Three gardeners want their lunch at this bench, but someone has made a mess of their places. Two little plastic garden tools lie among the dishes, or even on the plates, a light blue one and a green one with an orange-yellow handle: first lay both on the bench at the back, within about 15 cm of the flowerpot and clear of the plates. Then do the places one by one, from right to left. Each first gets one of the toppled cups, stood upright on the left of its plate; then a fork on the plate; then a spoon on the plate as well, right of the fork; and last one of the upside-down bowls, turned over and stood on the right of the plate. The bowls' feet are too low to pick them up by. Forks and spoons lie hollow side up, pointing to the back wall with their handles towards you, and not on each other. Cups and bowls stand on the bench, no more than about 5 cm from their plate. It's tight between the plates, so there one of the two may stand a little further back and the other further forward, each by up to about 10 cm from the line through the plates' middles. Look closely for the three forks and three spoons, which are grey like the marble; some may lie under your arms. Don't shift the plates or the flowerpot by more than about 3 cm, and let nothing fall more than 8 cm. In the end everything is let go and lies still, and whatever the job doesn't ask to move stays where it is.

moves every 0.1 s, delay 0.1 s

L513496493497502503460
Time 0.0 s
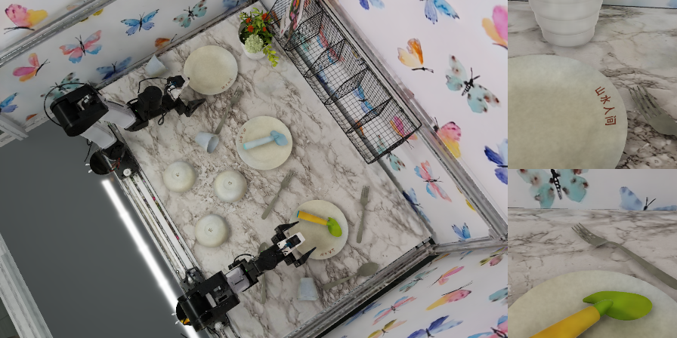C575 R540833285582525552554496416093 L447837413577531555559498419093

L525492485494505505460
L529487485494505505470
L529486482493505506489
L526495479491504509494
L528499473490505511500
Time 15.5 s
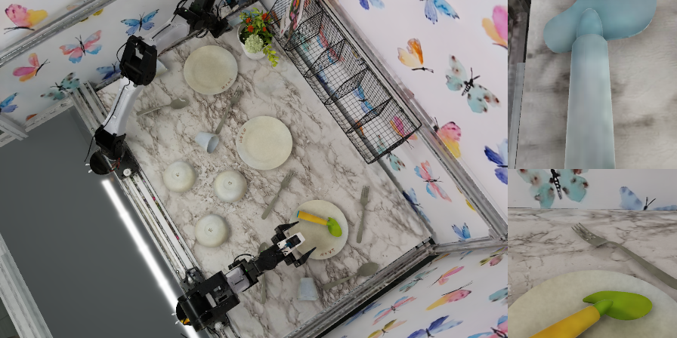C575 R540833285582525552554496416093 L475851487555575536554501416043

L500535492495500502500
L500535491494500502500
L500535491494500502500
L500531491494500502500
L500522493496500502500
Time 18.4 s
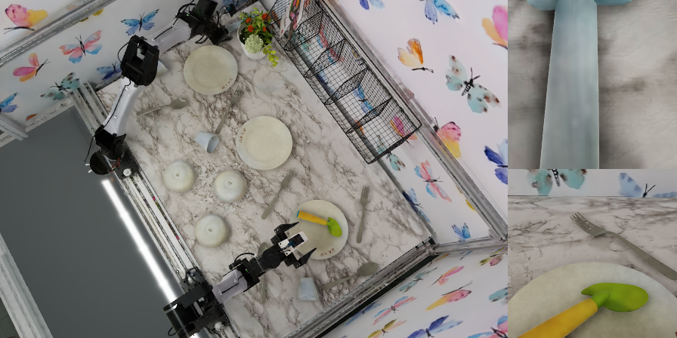C575 R540832283579537549554497416093 L471858479550582528554496416043

R498509488493504514500 L493432492507502495500
R496507487493504514500 L495426494509502493500
R494506485492504516500 L494424492510503492500
R495499484492505516500 L490423485509503493500
R497495488494504511500 L495430492509503492500
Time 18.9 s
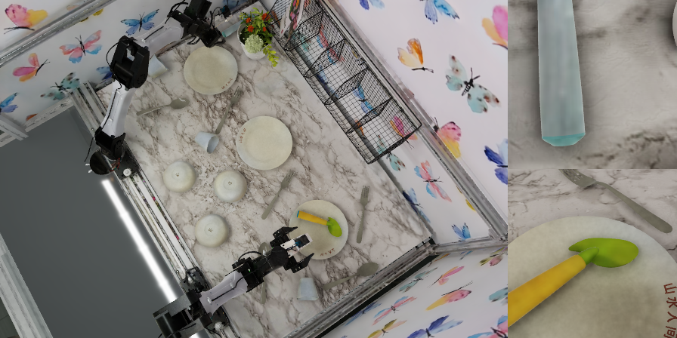C575 R539833279573555542551498414093 L465848471549583526552495415043

R496501491496503508500 L500439500509502492500
R492503488495503511500 L499442495509503492500
R491497485494504513500 L493441485508503493500
R492488482494505513500 L490430478508503493500
R494488487496504509500 L496430487510503492500
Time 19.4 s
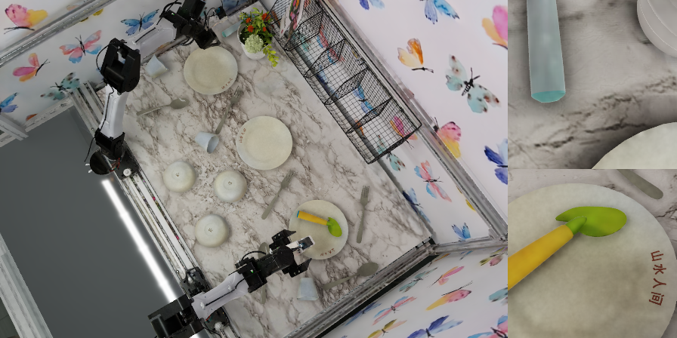C575 R537833276566566536549499413093 L461840464549584524551495414043

R493496490496503507500 L502438496510503491500
R489499487495503510500 L500447489509503493500
R487493483494504513500 L496450477507504494500
R486484480494505513500 L493441468508504494500
R488485484495504510500 L499438478510504492500
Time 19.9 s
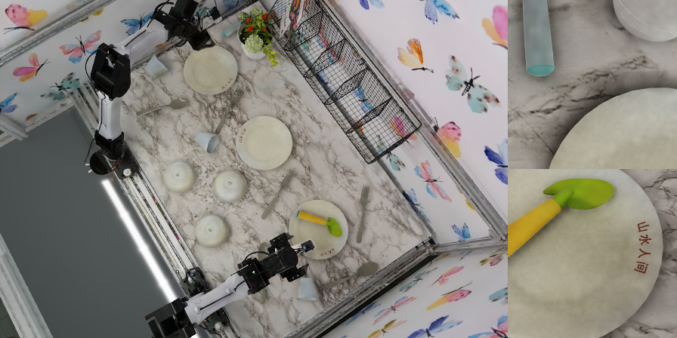C575 R534830271558576530546500411093 L458832458550583524549495413043

R482489482494503512500 L503438476511505492500
R478491479493504515500 L501446471509505493500
R476486476493505516500 L498451462507505494500
R481487482495504512500 L499453472508504494500
R477487480494503513500 L502452472509504493500
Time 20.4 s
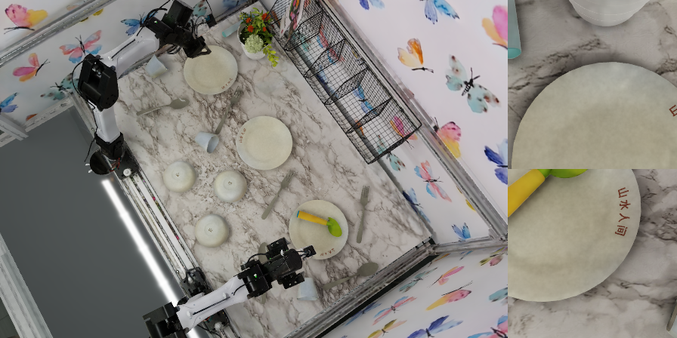C575 R529825266548585523542500409093 L457822445552582522544496410043

R473488478493503515500 L502455469509504493500
R471483475493504517500 L501457461508504494500
R477486480495503513500 L502459472508503493500
R473488479494503515500 L505459473509502493500
R470489478493503517500 L507464471508502493500
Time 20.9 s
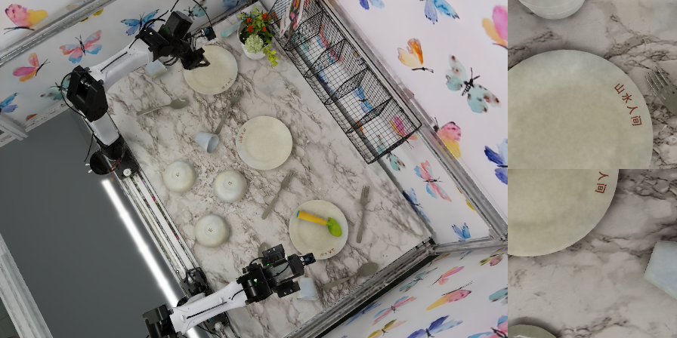C575 R522820258535592515538500407093 L458817431554582520538498407043

R468484476493503518500 L509466462508503494500
R474488481495502515500 L508465472508502493500
R478496487496501512500 L510465475508502492500
R483501493497500509500 L513467474508501491500
R488501496498499506500 L516470467508502492500
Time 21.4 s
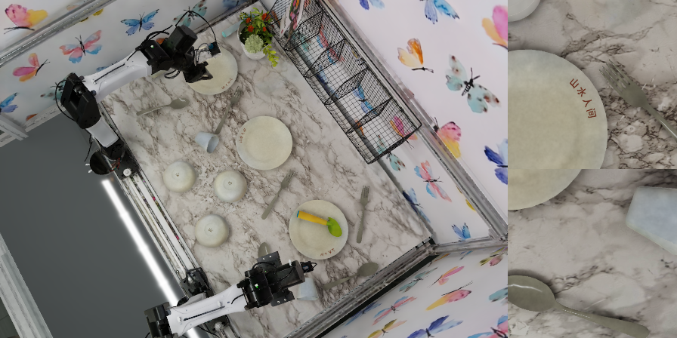C575 R517816253525596510534501406093 L461816416554583517531500405043

R492499498499499504500 L515468475507502491500
R494498499 L518466479508501489500
R496498499 L520467480508500488500
R498498500 L525468473508501488500
L521466479507502487500
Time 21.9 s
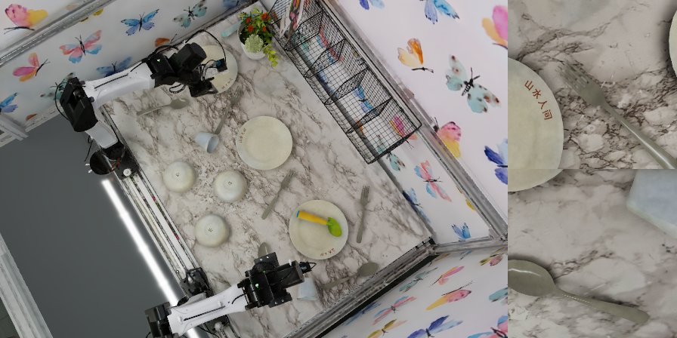C575 R515816253522597509535501406093 L469817402554583514523501403043

L522466481507501486500
L524468481506500486500
L529469473506501486500
L525468479505501486500
L525472481504500487500
